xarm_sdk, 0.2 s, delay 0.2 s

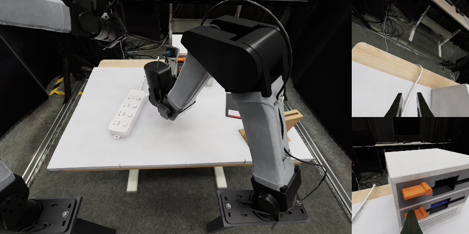R 448 -86 110, 93 -35 -8, -35 -94 0, 0. L 533 121 195, 86 -9 -51, 18 -87 46, 21. Camera -70 -50 465, 63 -5 -78, -5 -100 2
right.set_servo_cartesian([447.7, -86.3, 109.5, -177.9, -85.5, -22.7])
right.set_gripper_position(0)
left.set_servo_cartesian([532.5, 121.4, 195.1, 137.8, -46.7, 45.2])
left.set_gripper_position(197)

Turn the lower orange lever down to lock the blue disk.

right.set_servo_cartesian([451.2, -84.5, 109.6, -184.7, -85.9, -15.6])
left.set_servo_cartesian([532.0, 119.3, 194.4, 138.0, -46.7, 44.8])
left.set_gripper_position(201)
